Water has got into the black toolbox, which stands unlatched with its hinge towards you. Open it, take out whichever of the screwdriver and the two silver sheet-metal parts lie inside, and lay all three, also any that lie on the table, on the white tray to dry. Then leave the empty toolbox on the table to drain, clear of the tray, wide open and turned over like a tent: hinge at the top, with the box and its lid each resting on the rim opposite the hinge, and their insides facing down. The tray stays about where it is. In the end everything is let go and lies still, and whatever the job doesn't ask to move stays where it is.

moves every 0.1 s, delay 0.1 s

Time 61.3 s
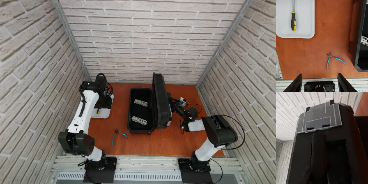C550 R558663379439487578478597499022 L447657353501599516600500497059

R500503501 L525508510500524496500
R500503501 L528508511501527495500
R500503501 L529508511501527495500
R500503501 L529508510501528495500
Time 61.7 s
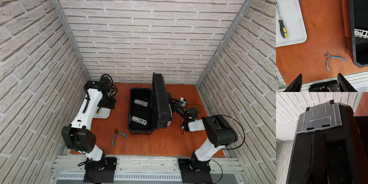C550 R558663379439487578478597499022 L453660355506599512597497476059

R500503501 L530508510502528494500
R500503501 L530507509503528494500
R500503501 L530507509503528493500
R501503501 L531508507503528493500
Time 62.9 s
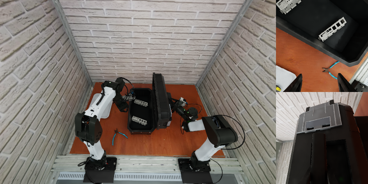C550 R558663379439487578478597499022 L477670360525597502552488416059

R501502500 L534507499504528490500
R500502500 L534507498505528490500
R500502500 L534507497504528489500
R500502500 L533508496504528489500
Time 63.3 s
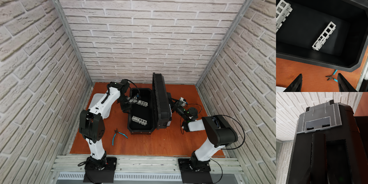C550 R558663379439487578478597499022 L486674360531595497528488405059

R501502500 L533508495504527489500
R501502500 L534508494505527488500
L534508492505527487500
L534514491504527487500
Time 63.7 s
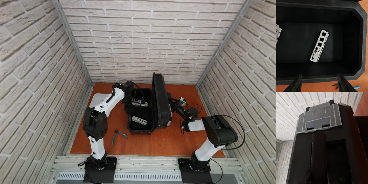C550 R558663379439487578478597499022 L496677358537593491498491400059

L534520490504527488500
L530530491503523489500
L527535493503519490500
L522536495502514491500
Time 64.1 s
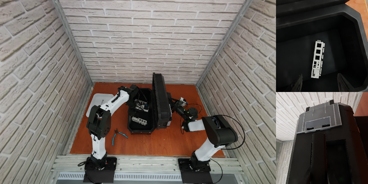C550 R558663379439487578478597499022 L504685355541590484474495404059

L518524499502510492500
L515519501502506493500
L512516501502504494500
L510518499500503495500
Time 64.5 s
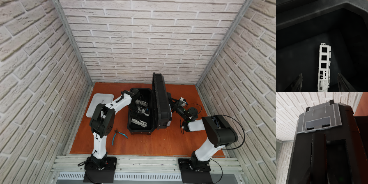C550 R558663379439487578478597499022 L508694355542589483466498406059

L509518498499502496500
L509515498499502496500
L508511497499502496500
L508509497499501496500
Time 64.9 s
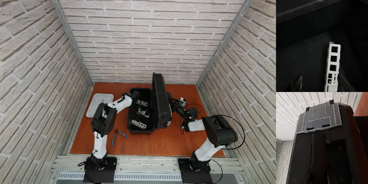C550 R558663379439487578478597499022 L508700355543589483465499406059

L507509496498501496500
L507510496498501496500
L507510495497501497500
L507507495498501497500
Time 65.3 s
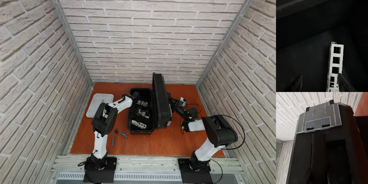C550 R558663379439487578477597499022 L509702355543589484464500407059

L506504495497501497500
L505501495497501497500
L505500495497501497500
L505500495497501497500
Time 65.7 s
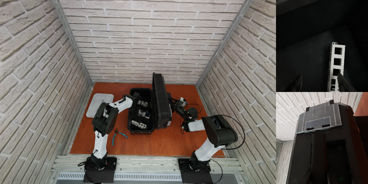C550 R558663379439487578477597499022 L509704355543589484464500407059

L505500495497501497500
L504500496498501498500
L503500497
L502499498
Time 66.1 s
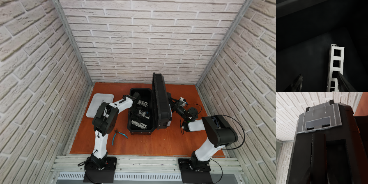C550 R558663379439487578477597499022 L510704355545588482464499407059

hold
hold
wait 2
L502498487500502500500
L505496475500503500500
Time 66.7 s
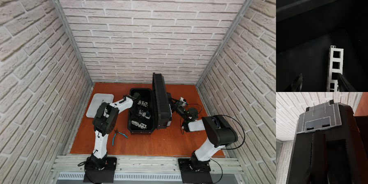C550 R558663379439487578477597499022 L511704354545587481463499407059

L504496476
L505493481502502498500
L506492490505500497500
L504493495505499497500
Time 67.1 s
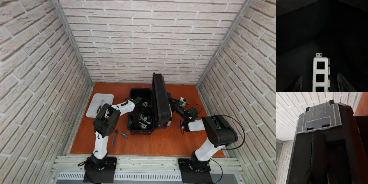C550 R558663379439487578477597499022 L512707345542587475458495409059

L503498500504499498500
L504500505505499497500
L503502506504498498500
L501502504503498498500
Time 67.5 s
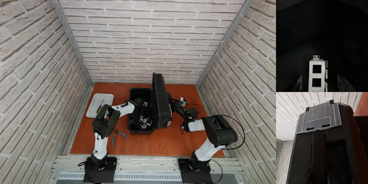C550 R558663379439487578477597499022 L512709343543587476458496409059

L501502504503498499500
L501504504
L501506503
L501507503
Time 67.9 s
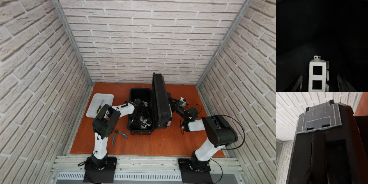C550 R558663379439487578477597499022 L513710344544587478458498409059

L500510502
L499508502
L499506502
L499503502
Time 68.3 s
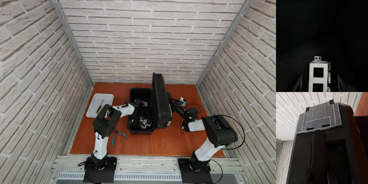C550 R558663379439487578477597499022 L513712344545587478458499409059

L499502502500499500495
L499502501500499500495
L499502501
hold
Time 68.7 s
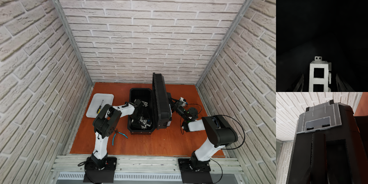C550 R558663379439487578477597499022 L513712344545587479458499409054

hold
hold
L499500500500499500494
L499500500500500501494
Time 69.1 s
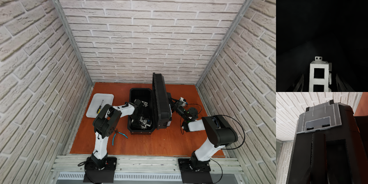C550 R558663379439487578477597499022 L513713344545587479459499409053

hold
hold
hold
hold
L500499501500500500460
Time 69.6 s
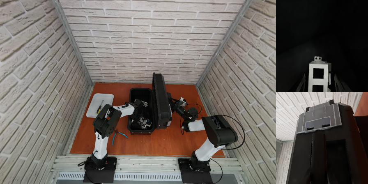C550 R558663379439487578477597499022 L513713344545587479459499409049

L500499501501500500460
L500499502501500500466
L501499501501500500466
L500499502501500500466
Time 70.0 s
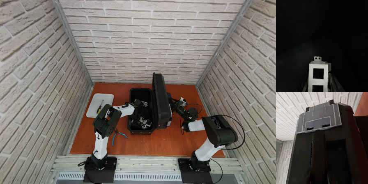C550 R558663379439487578477597499022 L513713344545587479459499409034

hold
L500499502
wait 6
L510482503
L520466505
L523446507
L520436504
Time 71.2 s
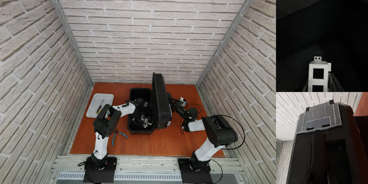C550 R558664379439487578477597499022 L515710346544588480459500409034

L494436500496499501490
L472437498495499502490
L456440499495497503490
L448440507496495502490
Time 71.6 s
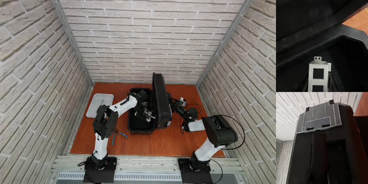C550 R558664379439487578477597499022 L520691350545587482458503409034

L454455515497492501490
L463470519497489502490
L471483519496488502490
L474492524496486502490
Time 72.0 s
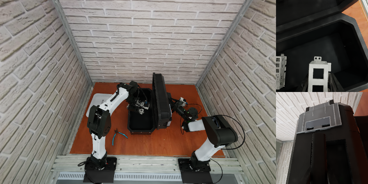C550 R558664379439487578477597499022 L506676358546588486468502405034

L474500529496483502490
L476507527495483502490
L474509528496481502490
L473508529497480502490
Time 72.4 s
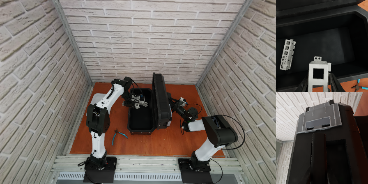C550 R558664379439487578477597499022 L497674367546589493482501402034

L477506528498482501490
L474508530499481500490
L472510531500480500490
L475509527500482500490
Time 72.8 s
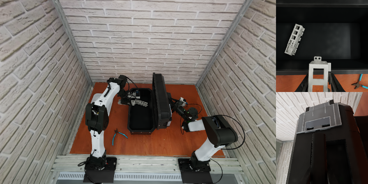C550 R558664379439487578477597499022 L488675376544590500503499400034

L472512528499481500490
L471515528499480500490
L475515525499482500490
L471515526499481500490
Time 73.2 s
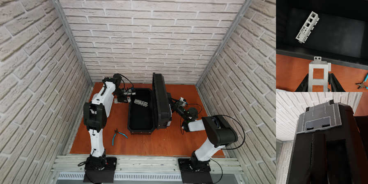C550 R558664379439487578477597499022 L480677383543590508519499402034

L469516526499480500490
L473516522499482500490
L469517523499481500490
L467517523500480500490
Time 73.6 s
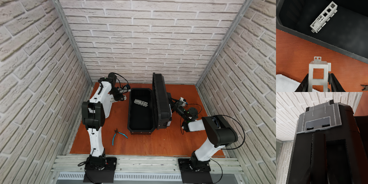C550 R558664379439487578477597499022 L471680390539591515537499407034

L471518519499482500490
L466520518499480500490
L463520517499479499490
L468518515500482499490
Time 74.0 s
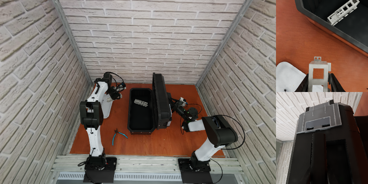C550 R558664379439487578477597499022 L460682396534591523555500417034

L463518515500481499490
L462518515501480499490
L467518513500482499490
L463518513501481498490
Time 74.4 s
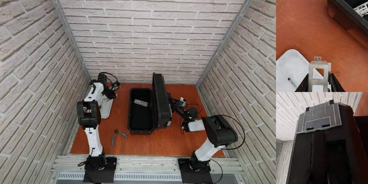C550 R558664379439487578477597499022 L450685399530591529568501427034

L461518513501479498490
L465517510501482498490
L461517510501481499490
L460517510502480499490
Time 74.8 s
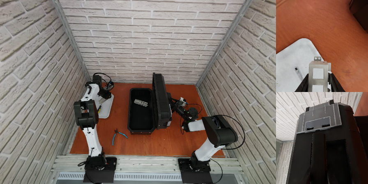C550 R558664379439487578477597499022 L439688402525591534581500441034

L465517508502482499490
L461517507502481498490
L458517506503479498490
L462515506503482498490
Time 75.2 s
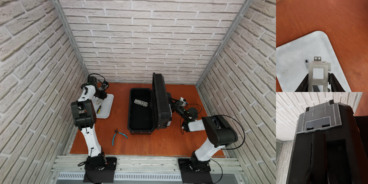C550 R558664379439487578477597499022 L428690404519590539590501456034

L460517504503481498490
L458516504503480498490
L463516503503482499490
L466525502503484499490
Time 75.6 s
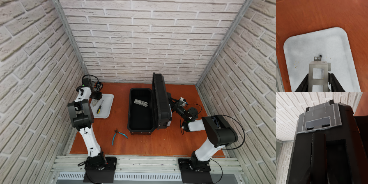C550 R558664379439487578477597499022 L414693404511589544597500476034

L473532502503486499490
L478534502502489499490
L484532504502492499490
L489526505503495500490
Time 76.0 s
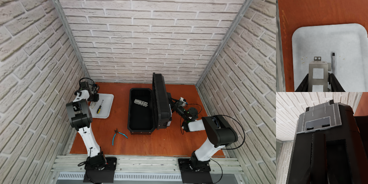C550 R558664379439487578477597499022 L407701403507589545599499488034

L492522505504497501490
L494520504503498501490
L494518504503498501490
L495516504
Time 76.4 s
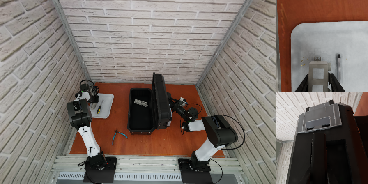C550 R558664379439487578477597499022 L406706403505588546600499490034

L496516502
L496517502
L496518501
L496516501
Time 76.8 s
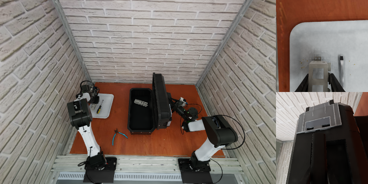C550 R558664379439487578477597499022 L406709404505588548600500491034

L497513500
L497510500
L497508500
L497508500
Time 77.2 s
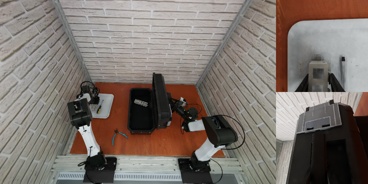C550 R558664379439487578477597499022 L406710404505588548600500491034

L497508500
L497508500
L497506500
L497503500
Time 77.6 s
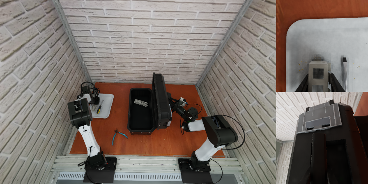C550 R558664379439487578477597499022 L406712404504588548600500491034

hold
hold
hold
hold
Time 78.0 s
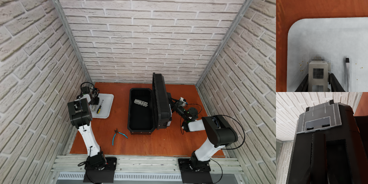C550 R558664379439487578477597499022 L405713404504587549600500492034

hold
L501500499499500499514
L501500499499501499513
L501499499499500499512
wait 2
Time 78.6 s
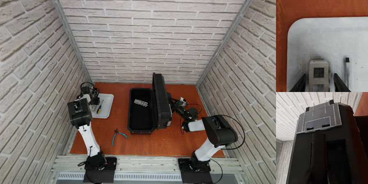C550 R558664379439487578477597499022 L405713404504587548600500492046

hold
L500479502
L500459503
L510443508502506502500
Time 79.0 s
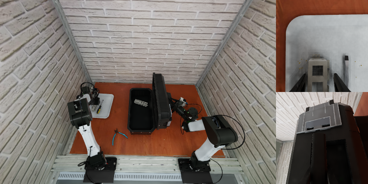C550 R558664379439487578477597499022 L405713403505588547600499492046

L522434510503512503500
L536443512503519504500
L547454514503525505500
L542471509502521504500
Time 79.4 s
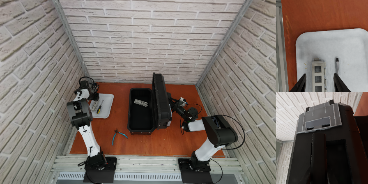C550 R558664379439487578477597499022 L408699408506588547599501484046

L543480506501522504500
L542483506502523504500
L532483507503519503500
L535484509503520504500
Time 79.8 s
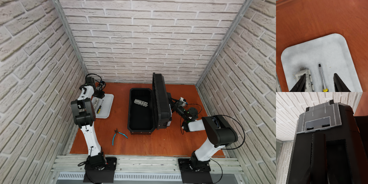C550 R558664379439487578477597499022 L420694410513588545593504465046

L543488508503523504500
L538491507502520503500
L542494505502522503500
L543495505501523503500
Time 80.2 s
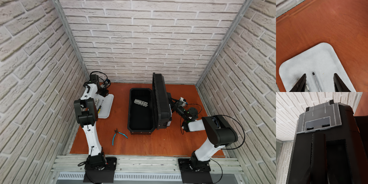C550 R558664379439487578477597499022 L429690413517588545586509450046

L536496503501519503500
L539494503502520503505
L545493501502523503505
L538493501502520502500
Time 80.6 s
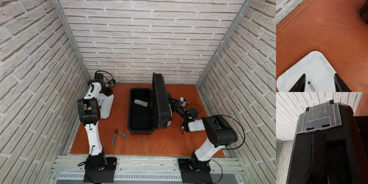C550 R558664379439487578477597499022 L440689414522588542574512434049

L542493501503521502500
L544494498502523502500
L538495498502519502500
L541494497502521502500
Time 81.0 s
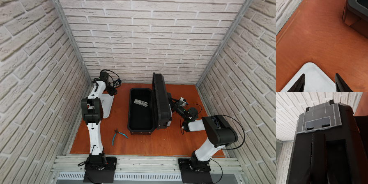C550 R558664379439487578477597499022 L450687415527588540562515423050

L545494494502523502500
L538494496502520501500
L542494493503521501500
L545495491503523501500
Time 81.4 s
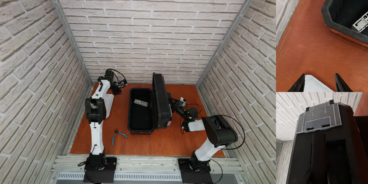C550 R558664379439487578477597499022 L462685415532588536545519413050

L538496492502519501500
L542494491503521501500
L545494488503523501500
L537495490503520501500
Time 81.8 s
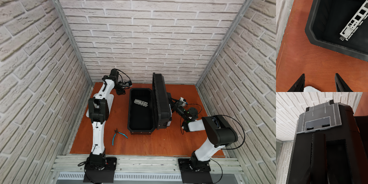C550 R558664379439487578477597499022 L473684413536587532528523407050

L542494488503522501505
L544495485503523501505
L536496487502519500500
L540495483502521500500
